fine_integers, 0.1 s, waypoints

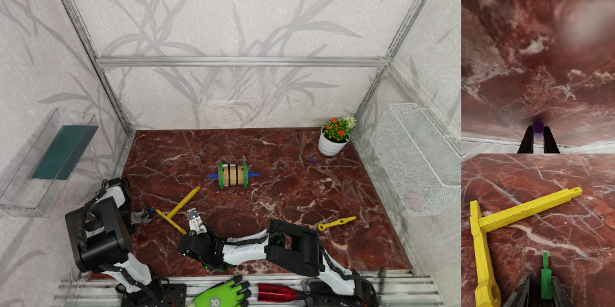R 228 191 15, 77 37 -53, 42 -91 -2, 21. L 195 455 17, -20 27 -94, -81 -58 1, 10. Camera -124 66 885, 63 -1 -78, -1 -100 1
22801,19085,1520,-25069,-5428,-13887,2135,19517,45459,1663,-26241,13543,4611,978

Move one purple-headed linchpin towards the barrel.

22912,18900,1633,-25116,-5423,-14045,2068,19518,45459,1679,-26234,13561,4553,494
